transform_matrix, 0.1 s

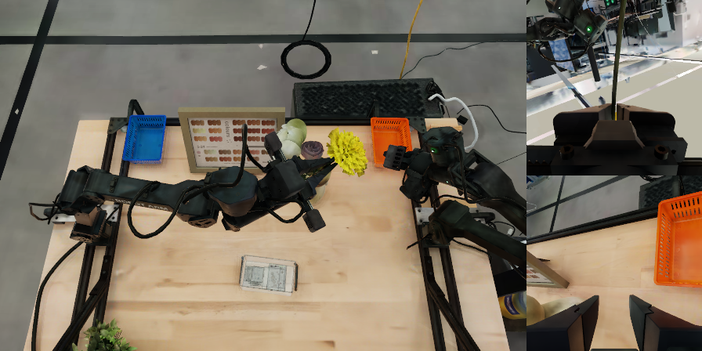R 165 -319 182, 57 48 -67, 10 -85 -53, 26. L 11 -115 452, 46 -88 6, 86 46 20, 3. Camera -275 -10 1047, 40 2 -91, 1 -100 -1
right matrix: 0.815 0.100 0.571 0.165 -0.233 -0.845 0.481 -0.319 0.530 -0.525 -0.665 0.182; gripper: 0.026
left matrix: 0.202 0.864 0.462 0.011 0.039 0.464 -0.885 -0.115 -0.979 0.197 0.060 0.452; gripper: 0.003

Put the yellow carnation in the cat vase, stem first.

right matrix: 0.815 0.100 0.570 0.165 -0.233 -0.845 0.481 -0.319 0.530 -0.525 -0.666 0.182
left matrix: 0.103 0.841 0.531 0.023 -0.022 0.536 -0.844 -0.128 -0.994 0.075 0.074 0.463; gripper: 0.000
